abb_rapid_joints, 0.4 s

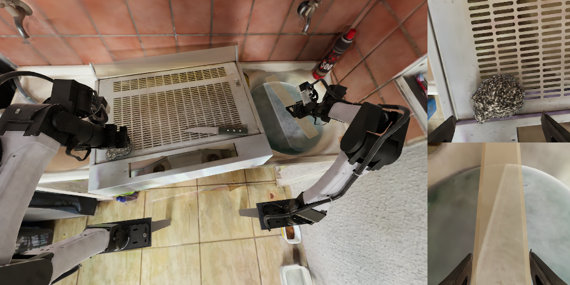R joints -28 123 73 -8 -31 -38, 470 -465 23, 66 24 -71, 34 -94 -1, 58. L joints -7 83 78 -73 -1 -5, 287 278 200, 23 -1 -97, -3 -100 0, 92. Camera 47 9 722, 36 -9 -93, -12 -99 5
T_ROB_R: MoveAbsJ [-28.3,123.2,73.5,-8.0,-31.1,-38.4], vmax, fine, tool0;
T_ROB_R: g_MoveTo 58.0;
T_ROB_L: MoveAbsJ [-7.3,82.7,78.2,-72.6,-0.9,-5.1], vmax, fine, tool0;
T_ROB_L: g_MoveTo 91.8;

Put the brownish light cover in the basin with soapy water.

T_ROB_R: MoveAbsJ [-28.3,128.6,71.4,-0.6,-31.2,-38.5], vmax, fine, tool0;
T_ROB_R: g_MoveTo 54.3;
T_ROB_L: MoveAbsJ [-6.6,83.1,74.7,-68.2,0.0,-1.4], vmax, fine, tool0;
